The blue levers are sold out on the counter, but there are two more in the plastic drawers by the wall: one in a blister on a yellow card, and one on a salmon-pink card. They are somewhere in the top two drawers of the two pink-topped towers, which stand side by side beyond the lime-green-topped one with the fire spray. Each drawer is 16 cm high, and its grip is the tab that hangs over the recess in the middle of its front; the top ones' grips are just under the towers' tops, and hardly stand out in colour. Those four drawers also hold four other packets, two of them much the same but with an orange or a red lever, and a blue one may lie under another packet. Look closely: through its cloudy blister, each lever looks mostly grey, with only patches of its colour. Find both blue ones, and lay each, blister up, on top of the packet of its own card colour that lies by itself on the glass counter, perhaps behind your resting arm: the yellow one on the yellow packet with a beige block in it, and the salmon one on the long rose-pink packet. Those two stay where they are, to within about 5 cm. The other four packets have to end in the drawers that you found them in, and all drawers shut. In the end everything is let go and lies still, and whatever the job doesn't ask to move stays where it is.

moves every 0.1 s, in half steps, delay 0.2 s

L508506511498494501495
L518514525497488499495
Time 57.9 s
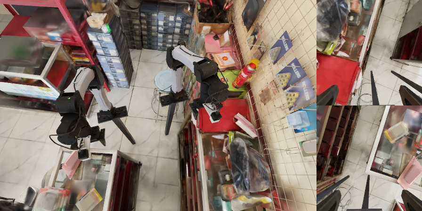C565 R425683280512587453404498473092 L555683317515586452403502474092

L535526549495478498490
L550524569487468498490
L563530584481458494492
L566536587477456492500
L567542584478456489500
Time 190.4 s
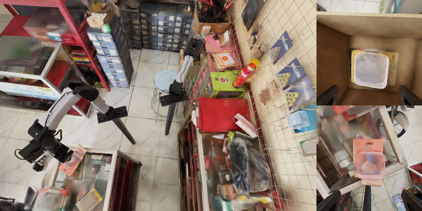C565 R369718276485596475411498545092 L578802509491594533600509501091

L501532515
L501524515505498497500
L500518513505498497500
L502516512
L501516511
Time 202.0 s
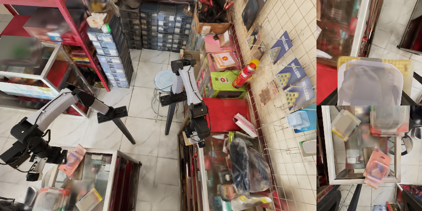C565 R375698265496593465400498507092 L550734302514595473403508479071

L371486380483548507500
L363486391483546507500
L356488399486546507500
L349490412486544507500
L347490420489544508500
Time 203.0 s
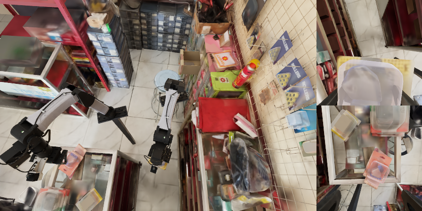C565 R375698265496593465400498507092 L496739272496594466406508534071

L335498492498540508500
L340502510501538506500
L341502516503538505500
L342502527503538505500
L344504535503538505500
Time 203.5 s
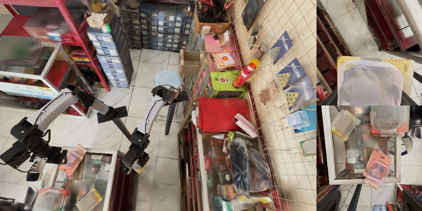C565 R375698265496593465400498507092 L464740270487593465417509555071

L352510542505536504500
L358514543505534504500
L383528535505528504500
L403540526506524503500
L432550509505518502500
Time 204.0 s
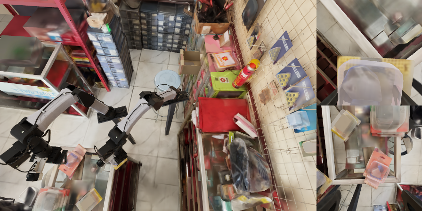C565 R375698265496593465400498507092 L433743276479592468430509571071

L448554496505514502500
L465546494504510503500
L472534494505508504500
L482514496503508505500
L482498496501508506500
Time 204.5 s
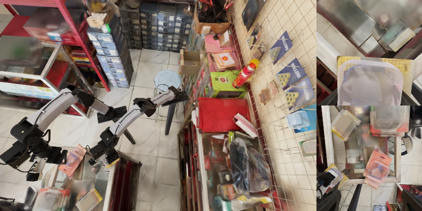C565 R375698265496593465400498507092 L421754277478593471435508575071

L487492500501508506500
L487492500501508506500
L489496501501508506500
L489496501501508506500
L489496501503508505500
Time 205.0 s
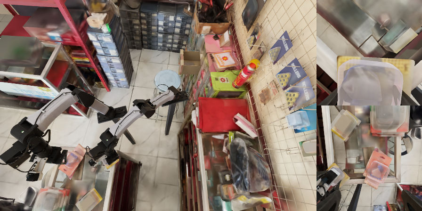C565 R375698265496593465400498507092 L421756277478593471435508575071

L490496498501506506500
L492496498
hold
hold
hold
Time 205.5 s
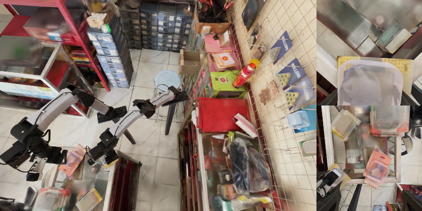C565 R375698265496593465400498507092 L419755277475593473438506578071

hold
hold
hold
hold
L502498499500498500521
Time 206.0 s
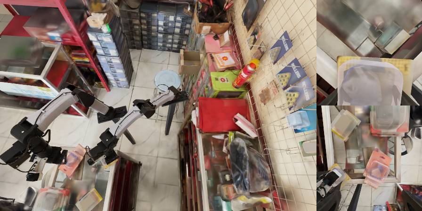C565 R375698265496593465400498507092 L419755277474593473438506578071

L500496500500498500521
L500496500500498500514
L500496500
L504480503
L506466503
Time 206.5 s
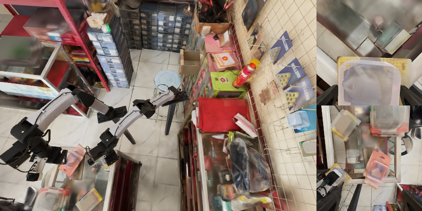C565 R375698265496593465400498507092 L419755277474593473438506578091

L512446510
L517426516
L541404517500496500500
L562374515498492501500
L590372502496486502500
L612388481497478504500
L638426466499472503500
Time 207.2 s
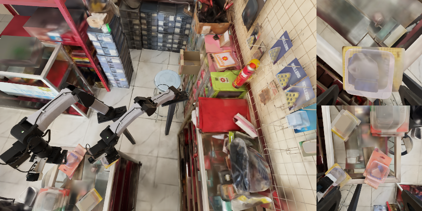C565 R375698265496593465400498507092 L423747280476593474437506578091

L646456455499468503500
L648470458497466504500
L643462458492464506500
L641452466489464508500
L642444468487464509500
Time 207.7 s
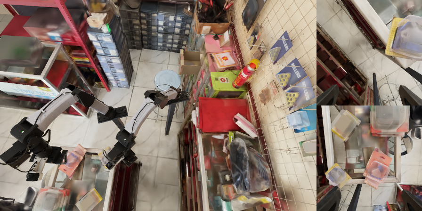C565 R375698265496593465400498507092 L451741274483595473424505565091

L645446475487462509500
L647452483489460508500
L648458497490460507500
L648460506489460506500
L646460515489460506500
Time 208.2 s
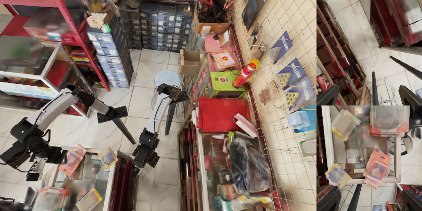C565 R375698265496593465400498507092 L482737270489594468411505545091

L646458524489460506500
R508508502500496500500 L644460533489458506500
R518518504500492500500 L642462542488458504500
R538536512502484499500 L637466554490456503500
R549548508501474502500 L635466562490456503500
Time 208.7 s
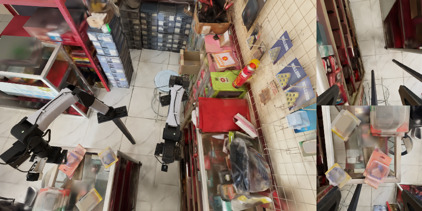C565 R376698266496594465400498507092 L513735275497593465402505520091

R561560504496466502500 L629468572490454503500
R569566502495460503500 L626470580490454503500
R575572501492456502500 L618470591492452502500
R578570497492454502500 L610472598492452502500
R579572495489452501500 L603474609494450501500
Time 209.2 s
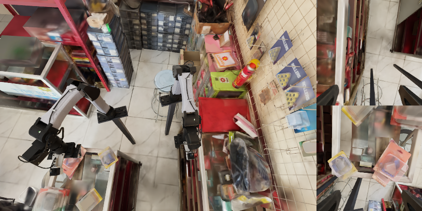C565 R388709272502596471401499490092 L541732289507593463401504490091

R582572493490452498500 L597478619494450501500
R583572495489454497500 L591482626496446500500
R583570495489454497500 L586486633498444501500
R574560495489460497500 L582490638499442503500
R566552492490464494500 L579494641502440504500
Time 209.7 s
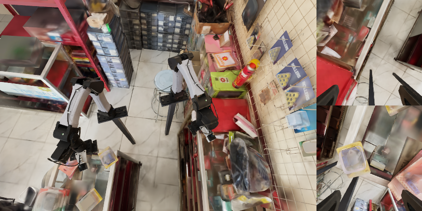C565 R405725277509596474408499461092 L563728310521590462410503457091

R550538487490472494500 L571498643502438504500
R541532487492478493500 L567500643502436504500
R529520487492486493500 L559502645501436502500
R521512489494492494500 L554502645498434501500
R515506490494494494500 L542502648500434500500
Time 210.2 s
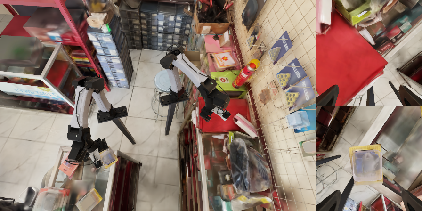C565 R415734278514596475417498445092 L583726336536589473436503423091

R511506492496496493500 L535500647500434500500
R510506493496496493500 L519498648499436498500
R511506494496496493500 L509500649499436498500
R509506495497496495500 L495502650499436498500
R507504496 L487502647499438498500
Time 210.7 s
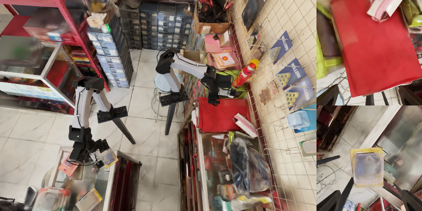C565 R416734277515595474418497443092 L595726366546589491477502403091

R504502498 L480508642501442497500
L476512635500448496500
L480520628501460493500
L487524625502470492500
L494534625502482492500
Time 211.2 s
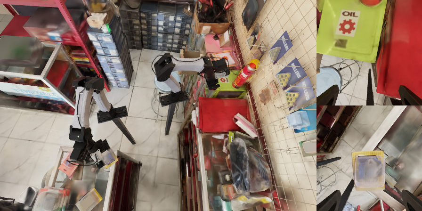C565 R417734277517595473419498442092 L592729397544589512522502402091

L497546626502490492500
L498558628502500492500
L498558628504506491500
L497558626506512490500
L492556626507516487500
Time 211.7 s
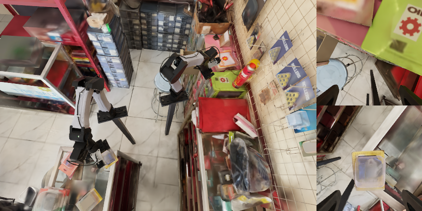C565 R417734277517595473419498442092 L587739424541589519542500409091

L484550628510518485500
L481540635512518485500
L474532638517518484500
L466532636516516487500
L452538627514516488500
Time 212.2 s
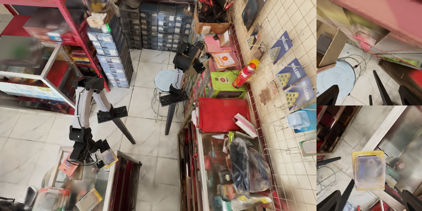C565 R417734277517595473419498442092 L579756448541590516542497409091

L441542619511516490500
L428544613509516491500
L422544605509514491500
L414546593507514492500
L408550583503516494500
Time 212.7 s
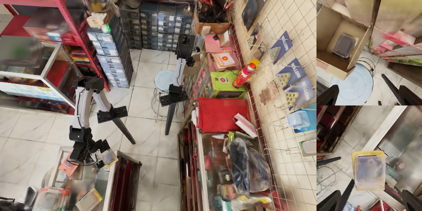C565 R417734277517595473419498442092 L565767474545587519541499409091

L413564575501518493500
L420576567499520489500
L447590550495524487500
L469598539493526483500
L495594530492528481500
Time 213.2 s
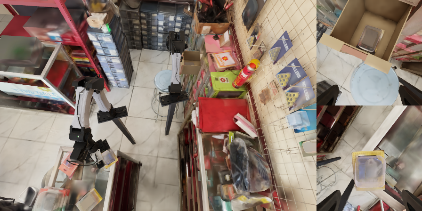C565 R417734277517595473419498442092 L545780497547585524537506407091

L509588522492526481500
L517572511492522481500
L517558502491520482500
L515546494489516483500
L514540493489512483500
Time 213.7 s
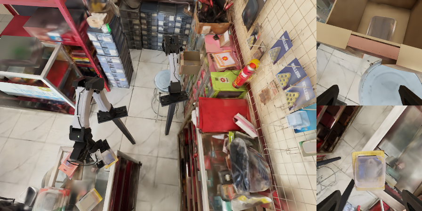C565 R417734277517595473419498442092 L543798508555581520525507403091

L511532483487510484500
L511528478486508487500
L507520474485506490500
L506512472485504490500
L506506472485502490500
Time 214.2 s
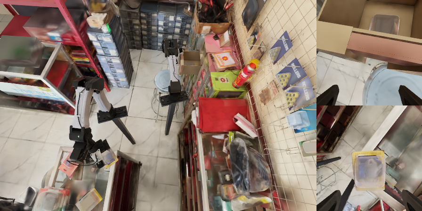C565 R417734277517595473419498442092 L544805512559579517518507402091

L506506472485502490500
L505508470486500491500
L503508471486500491500
L503508471487500493500
L501510477488500495500
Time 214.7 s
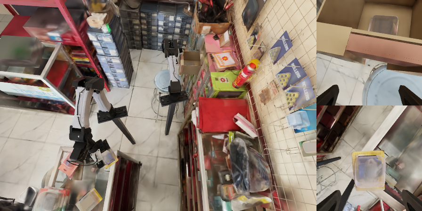C565 R417734277517595473419498442092 L545805512560578516517506402091

L502506483492500498500
L502502492
L501496502
L500494504
L500494504
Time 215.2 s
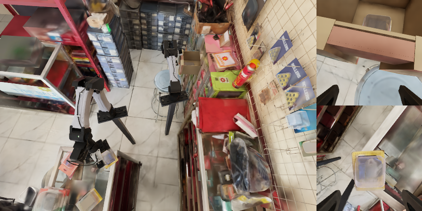C565 R417734277517595473419498442092 L545807508562577511518500402091

L500496504
L500496504
L500496504
L500496504
L500496504
L500496504
L500496504
L500496504
L500496504
L500496504
L500496504
L500496504
R506526494500496500500 L518496504503502494500
R511552492500492500500 L536496504503504489500
R514574488500490500500 L550496505504504482500
R514576479496490500500 L561496504505504479500
R508566473491492500500 L583500503506506472500
R505560470487494500500 L598504500503508467500
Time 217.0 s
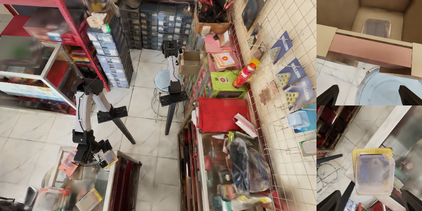C565 R419744279518596478420502440092 L547805509565575511517501401091

R503544471487494500500 L592508494498506467500
R504522473487496500500 L607510489497508461500
R504502473488496499500 L619510489498508458500
R504494478488496499500 L605508490498508462500
R506496486493496499500 L610508489497508461500
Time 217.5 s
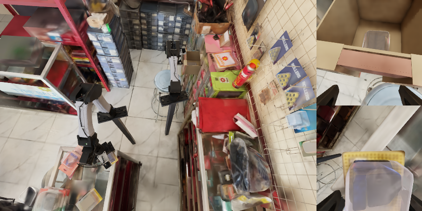C565 R419755278518596477421501439092 L559804510575565512513503401091

R505496488495496498500 L613506490497510461500
R506496490495496498500 L597506492496508463500
R507498492 L604504490497510461500
R505498493 L610502489499510460500
R505498497 L596502490499510464500
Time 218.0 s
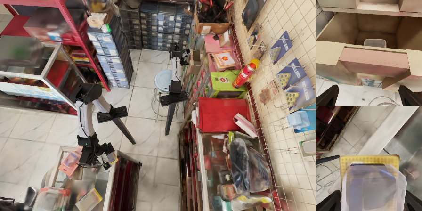C565 R419754276518595475421499439092 L575805510586551509509501400091

R504498500 L595500491500510466500
R504500500 L593500492498510467500
L584500492498510467500
L578498493500510470500
L569498489500508479500
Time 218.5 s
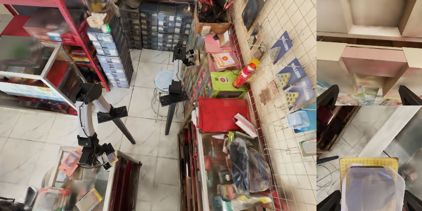C565 R419754275518595474422498438092 L590805510594535506506499400091

L561498486501506486500
L557498483502504490500
L555504480500504491500
L558508474499504494500
L566508470500506496500
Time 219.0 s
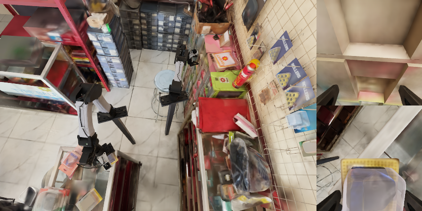C565 R420754275519595474422498438092 L598804510596526505505499400091

L573510466501506497500
L580510462501506497500
L580510462502508499500
L588508460504510500500
L594508459504510500500
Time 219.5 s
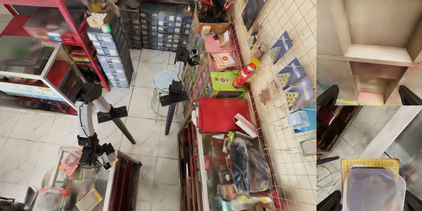C565 R420754275519595474422498438092 L599803510597524507508497400091

L600508458504510500500
L600508458504510500500
L606508457505512502500
L612506455507512501500
L616506454510512502500
